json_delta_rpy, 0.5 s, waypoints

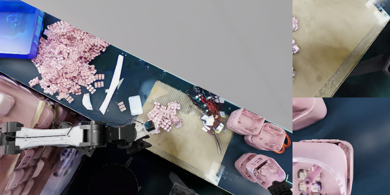R 231 -513 180, 39 0 -92, -40 -90 -17, 3. L 149 -5 171, 22 -71 -67, -70 -59 40, 36. Camera 149 2 1014, 18 9 -98, 46 -89 0

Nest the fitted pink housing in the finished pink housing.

{"right": {"position": {"x": -1.8, "y": -0.1, "z": -20.5}, "rotation": {"roll": 1.5, "pitch": -0.6, "yaw": 0.9}, "grip": 0.00}, "left": {"position": {"x": 0.0, "y": -0.1, "z": 0.3}, "rotation": {"roll": 0.0, "pitch": 0.0, "yaw": 0.1}, "grip": 0.37}}
